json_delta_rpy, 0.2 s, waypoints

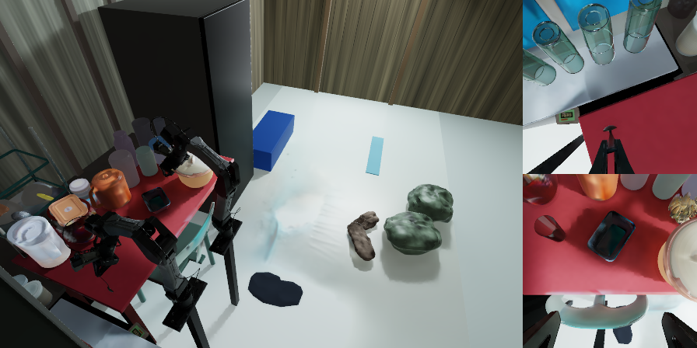R 275 -222 325, 51 -1 -86, 0 -100 1, 92. L 305 261 168, 16 59 -79, 94 -33 -5, 8. Camera -483 551 1176, 28 -69 -66, -93 -37 0

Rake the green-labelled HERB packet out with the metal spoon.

{"right": {"position": {"x": 0.0, "y": 0.1, "z": 0.2}}, "left": {"position": {"x": 29.3, "y": -27.2, "z": 29.0}, "rotation": {"roll": 3.2, "pitch": -4.3, "yaw": -2.5}, "grip": 0.00}}
